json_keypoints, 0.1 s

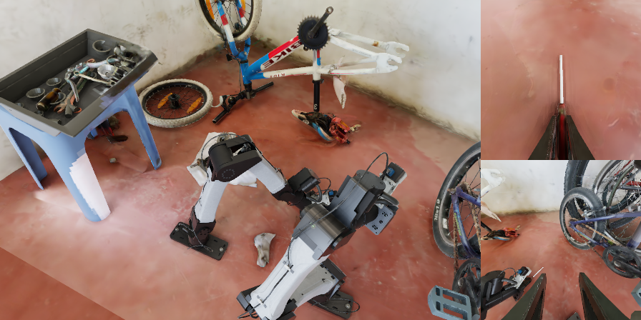R 107 -268 386, 81 -44 -39, -47 -88 1, 45. L 272 -142 14, 25 -65 -72, -93 -36 1, 15. Camera -431 -162 983, 62 30 -72, 43 -90 -1
{"right": {"points": [9.5, -215.4, 432.8, 122.1, -239.2, 385.5, 91.1, -296.7, 385.9]}, "left": {"points": [241.8, -63.8, 99.6, 255.3, -148.4, 13.8, 287.8, -135.8, 13.6]}}

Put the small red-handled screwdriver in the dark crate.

{"right": {"points": [9.5, -215.3, 432.9, 122.1, -239.1, 385.7, 91.0, -296.7, 386.1]}, "left": {"points": [242.1, -63.5, 99.5, 262.6, -145.5, 13.7, 281.2, -138.3, 13.6]}}
